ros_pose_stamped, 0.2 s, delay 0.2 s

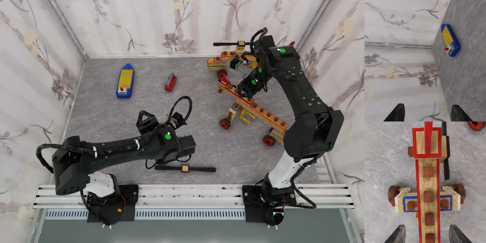R 371 -219 194, 21 20 -96, 73 -69 2, 49. L 229 159 230, 87 43 -25, -17 -22 -96, 49. Camera -127 9 879, 47 2 -88, 1 -100 -2
right_pose: {position: {x: 0.3714, y: -0.2193, z: 0.1941}, orientation: {x: -0.909, y: -0.392, z: -0.135, w: 0.050}}
right_gripper: {position: 0.0491}
left_pose: {position: {x: 0.2290, y: 0.1591, z: 0.2304}, orientation: {x: -0.697, y: 0.374, z: -0.352, w: 0.501}}
left_gripper: {position: 0.0493}

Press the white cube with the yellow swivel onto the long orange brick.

right_pose: {position: {x: 0.3709, y: -0.2198, z: 0.1951}, orientation: {x: -0.908, y: -0.393, z: -0.139, w: 0.050}}
right_gripper: {position: 0.0493}
left_pose: {position: {x: 0.2290, y: 0.1593, z: 0.2304}, orientation: {x: -0.696, y: 0.373, z: -0.352, w: 0.502}}
left_gripper: {position: 0.0492}
